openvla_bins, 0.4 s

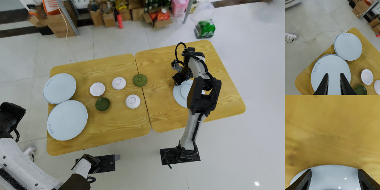R 253 -91 884, 0 38 92, 84 -50 21, 80. L -494 66 520, -46 -19 87, 52 -85 10, 20. Camera 802, 0 -38 -93

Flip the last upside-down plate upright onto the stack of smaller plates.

149 157 115 129 116 104 216 128 128 128 128 128 128 55
